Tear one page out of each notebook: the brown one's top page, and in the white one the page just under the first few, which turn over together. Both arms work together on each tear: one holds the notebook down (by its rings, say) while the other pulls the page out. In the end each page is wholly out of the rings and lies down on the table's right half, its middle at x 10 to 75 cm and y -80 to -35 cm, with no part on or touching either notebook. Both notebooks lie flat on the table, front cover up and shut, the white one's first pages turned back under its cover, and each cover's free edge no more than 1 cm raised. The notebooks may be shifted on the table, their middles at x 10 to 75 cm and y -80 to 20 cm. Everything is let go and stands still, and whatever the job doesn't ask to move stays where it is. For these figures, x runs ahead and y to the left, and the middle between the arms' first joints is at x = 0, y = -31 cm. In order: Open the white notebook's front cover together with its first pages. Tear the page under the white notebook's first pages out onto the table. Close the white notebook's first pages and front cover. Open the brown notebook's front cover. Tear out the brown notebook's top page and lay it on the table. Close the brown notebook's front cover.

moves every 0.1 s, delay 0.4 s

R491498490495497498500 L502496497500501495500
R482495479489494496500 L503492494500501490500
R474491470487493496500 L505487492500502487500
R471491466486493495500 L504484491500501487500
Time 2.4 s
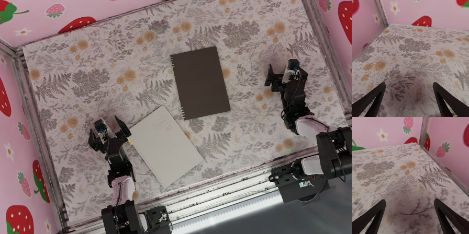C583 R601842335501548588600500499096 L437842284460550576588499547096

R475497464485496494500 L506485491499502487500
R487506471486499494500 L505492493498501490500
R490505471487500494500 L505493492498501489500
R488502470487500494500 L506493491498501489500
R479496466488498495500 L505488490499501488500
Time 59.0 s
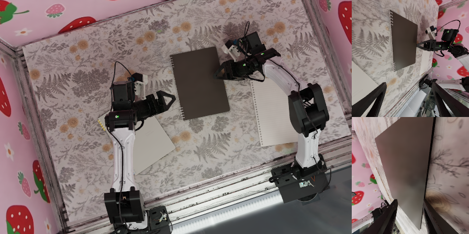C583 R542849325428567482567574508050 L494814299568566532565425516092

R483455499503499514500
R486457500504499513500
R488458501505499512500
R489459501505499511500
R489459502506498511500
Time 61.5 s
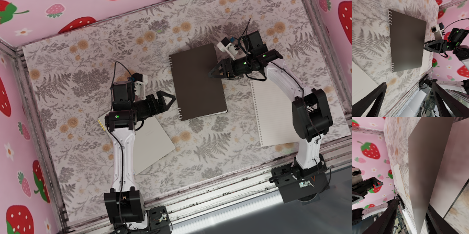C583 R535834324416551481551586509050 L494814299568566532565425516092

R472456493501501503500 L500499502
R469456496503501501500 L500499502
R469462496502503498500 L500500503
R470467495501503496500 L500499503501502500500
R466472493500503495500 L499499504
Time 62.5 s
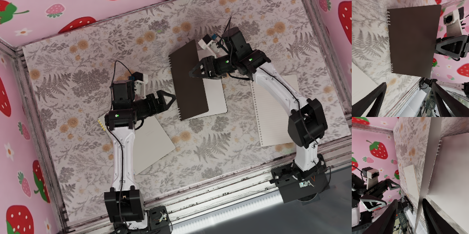C583 R514813321416550481549586512050 L494814300569565531565425514092

R459512496497505496495
R457511498498505497495
R466510500499505498500
R472510502500505498500
R478509503500505499500
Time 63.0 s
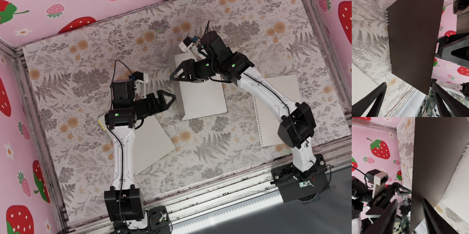C583 R496811316417553480551585511047 L494814300569566531565425514092

R497509506504506492510 L499501500500501499500
R514510506508507485510 L497501500
R531514505510507480515 L495503499500501498500
R541516503511506479510 L493504498500500497500
R543510501511505481505 L491504498500499497500
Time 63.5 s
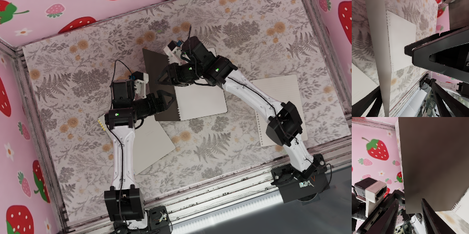C583 R489814314419556482555583509052 L494814300569565530565425513092

R546509500512505482511 L490510497499499502483
R545511501513505483511 L489517496498500506483
R542514501512505483505 L490521495497500508492
R539520502512505483510 L486526494496499511475
R538523503513505482510 L482528493496498512475
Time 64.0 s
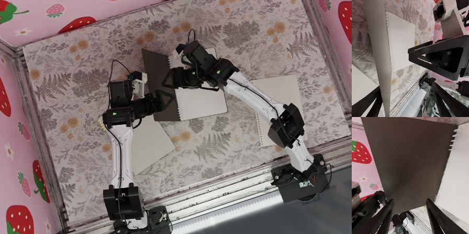C583 R500821313433573490572568513070 L492814300571564531563424512084

R536523502512505483506 L482528493496498511487
R534522503513505483511 L480528492496498510475
R533522502514505483510 L477527493496498509475
R529520501514504485505 L478525493496499507488
R529521502512503490500 L478524493497499504481
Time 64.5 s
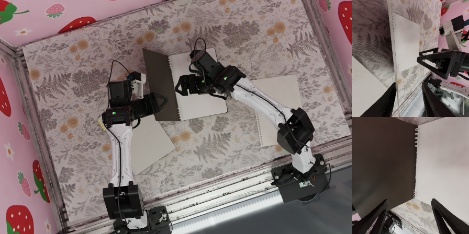C583 R516833311453588500587546515088 L489820299565570529571430512045

R529521505510503496500 L479524491497499502481
R527519506509502499500 L481523491498499501491
R515511509508502502500 L482523492499499496495
R505503513508502503500 L483522493501500491500
R499499513508502503500 L482525493502500485500
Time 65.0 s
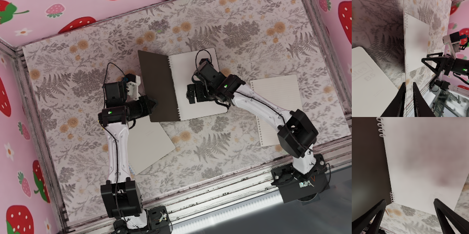C583 R526844307468595505594530517095 L483825299561574529573433514006

R500501510507502502500 L480529493502500482500
R502504507506502501500 L482530493502499481500
R504505505505502500500 L485528493502499483499
R504505505504502499500 L488525493501499486499
R505505505504502499500 L492519494500499492499
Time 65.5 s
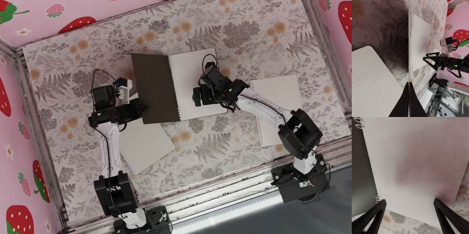C583 R529850308467594509593531518095 L476832297573561531561421511002

R504505505503502499500 L494517494499499494499
R504506504503502499500 L494516494499499495499
R504506503503502498500 L494518494499499494499
R504506503503502498500 L494518494499500494499
R504507503502502498500 L494518494499500494499
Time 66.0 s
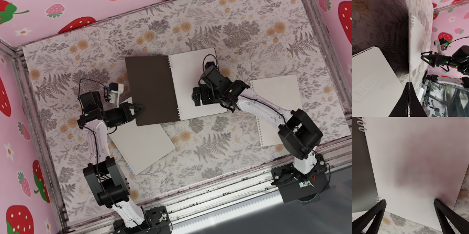C583 R529850309466593510593532518095 L473837297582547533547412508002

R504507503502502498500 L494517494499500495499
R504507503502502498500 L495514495
R504507503502502498500 L497511496
R504507502502502498500 L497509496
R504507502502502498500 L497509496
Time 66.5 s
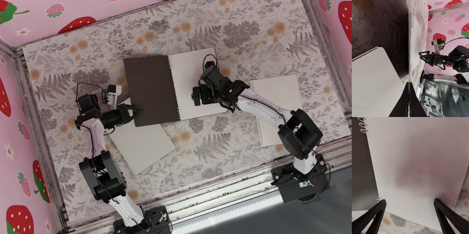C583 R528850309466593511593532518095 L471841296587536534536407507002

R504507501 L497509496
R504506500 L497508496
R505506500 L497508496
R505506499 L497508496
R505506499 L498508496
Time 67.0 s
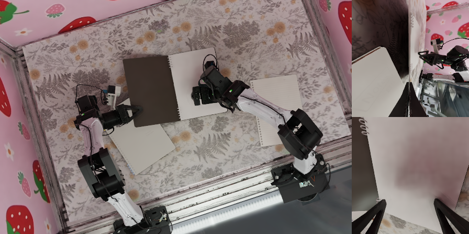C583 R528850310465593513593532518095 L471841296587535534535407506002

R505506499 L498506496
R505506498 L498506496
R505506498 L498506497
R505506498 L498506497
R505506498 L498506497
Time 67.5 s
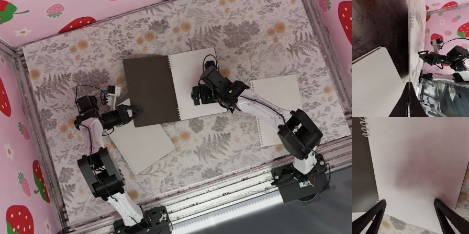C583 R528850311465593514593532518095 L471842296587534534534406506002

R505506498 L498506497
R505506498 L499506497
R505506498 L499506497
R505506497 L499506497
R505506497 L499505497
R505506497 L499505497
R505506497498501498500 L499505497
R506506497498501498500 L499505498
R505506497498501498500 L499504498
R506506497498501498500 L499504498
R506506497498501498500 L499504498
R506506497498501498500 L499504499
R505506496498501498500 L499504499
R505506496498501497500 L499504499
R506506496498501497500 L500503499
R506506497498501497500 L500503499
R506506497498501497500 L499503499
R506506496498501497500 L500503499
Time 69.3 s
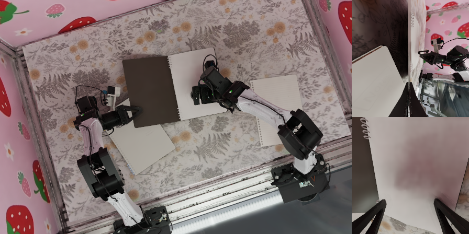C583 R528850311465592515593532518095 L471842296587534534534406506002

R506506496498501498500 L500503499
R499506499498499497500 L500503499
R493506502498496498500 L499503499
R486508501498497498485 L500503499
R480508498498497498484 L500503499
R477509495498497500473 L500503499
R474508492498497501481 L500503499
R476509491498498502471 L500503499
R476509491497498502480 L500503499
R477508491496498505472 L500503499
R483509492495499507481 L500503499
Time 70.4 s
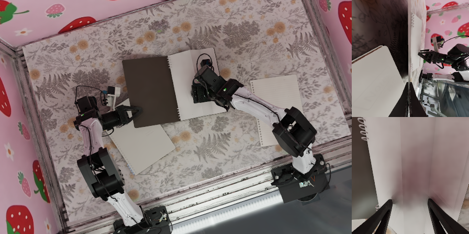C583 R524851312469594515594528519062 L471842296587535534534406507002

R488508492495499509475 L500503499
R493509493494499510484 L499503499
R497507494494499511484 L500503499
R501504493493499511493 L500503499
R503502494493498511500 L500503500
